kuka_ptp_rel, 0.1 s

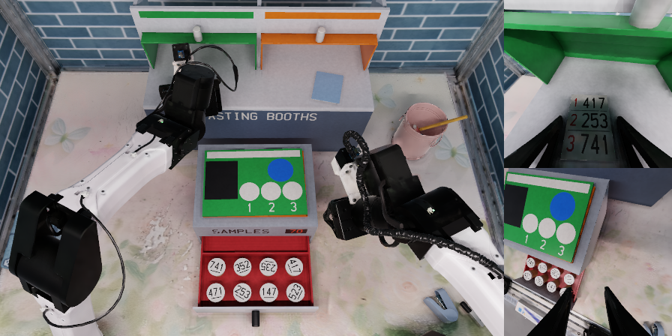R joints 25 72 64 -56 -8 10, 255 -158 181, 33 31 -89, 33 -92 -20, 45. L joints -26 113 89 -9 -29 -18, 537 135 199, 87 11 -48, 14 -99 2, 74. Camera 2 -4 867, 45 1 -89, 1 -100 -1

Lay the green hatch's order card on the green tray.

R: GRIP(45.8)
L: PTP_REL {A1 -0.05, A2 0.09, A3 0.14, A4 -0.11, A5 -0.18, A6 -0.06}
L: GRIP(67.6)
